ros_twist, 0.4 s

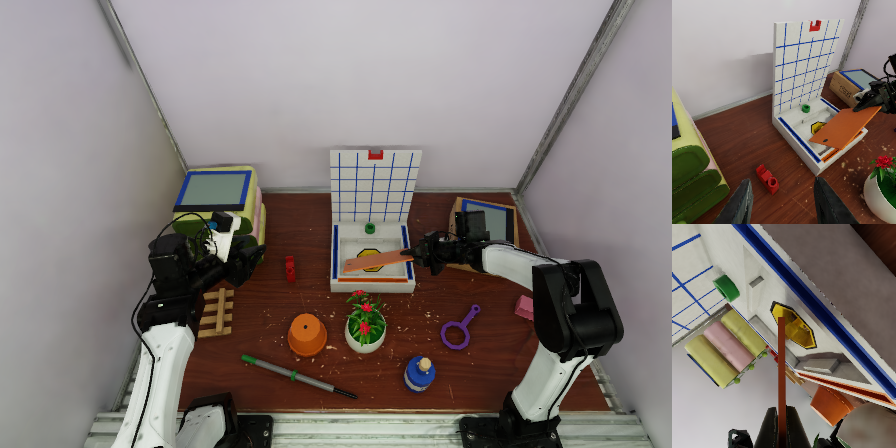R 403 -116 114, 29 80 -52, -68 -21 -70, 4. L 315 246 282, 78 -56 -30, -56 -82 6, 43. Camera -117 54 883, 63 2 -78, 1 -100 -1

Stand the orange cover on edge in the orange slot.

right_twist: {linear: {x: -0.030, y: 0.002, z: 0.015}, angular: {x: 0.10, y: 0.51, z: -0.07}}
right_gripper: {position: 0.000}
left_twist: {linear: {x: 0.001, y: 0.009, z: 0.005}, angular: {x: -0.02, y: -0.02, z: 0.04}}
left_gripper: {position: 0.044}
